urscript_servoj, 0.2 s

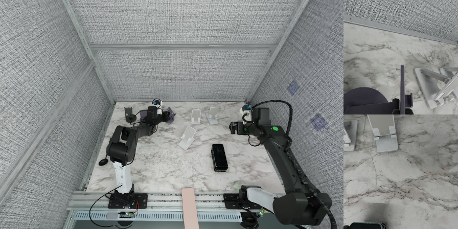R joints -1 68 66 -48 -3 -2, 324 -302 225, 65 2 -76, 3 -100 0, 98. L joints -16 113 65 25 19 -28, 510 99 123, 74 -56 -37, -32 -78 54, 4. Camera -127 67 876, 64 1 -77, 0 -100 -1
servoj([-0.0208, 1.1827, 1.1483, -0.8313, -0.0502, -0.0374]) # right
rq_move(1) # right
servoj([-0.2763, 1.9805, 1.1380, 0.4404, 0.3385, -0.4878]) # left
rq_move(246) # left

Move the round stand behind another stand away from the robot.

servoj([-0.1410, 2.0369, 1.2053, 0.4167, 0.4976, -0.4087]) # left
rq_move(255) # left
